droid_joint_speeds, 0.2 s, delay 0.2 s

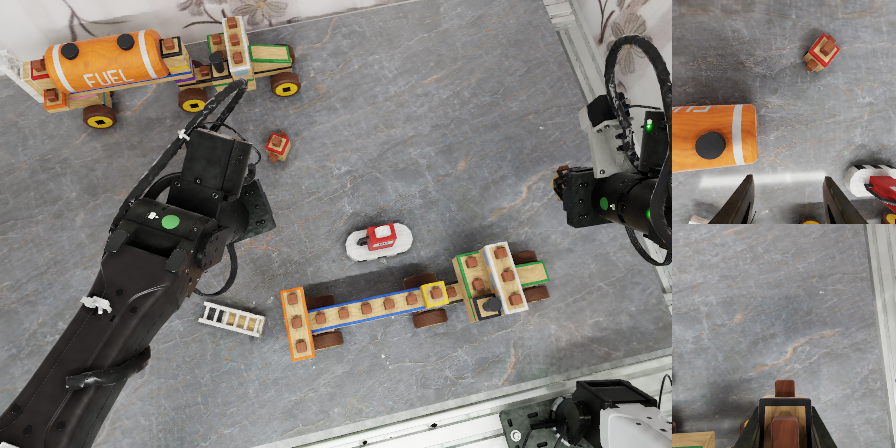R joints -11 72 55 -43 -4 -6, 309 -352 156, 50 -3 -87, -6 -100 0, 31. L joints -32 106 84 -44 -2 -36, 381 86 123, 37 -17 -91, 7 -98 21, 51. Camera 162 7 759, 26 -6 -96, -22 -98 0

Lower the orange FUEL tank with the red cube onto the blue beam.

[0.00, 0.00, 0.00, 0.00, 0.00, 0.00, 1.00, 0.07, 0.23, 0.04, 0.48, 0.12, 0.65, 0.45]
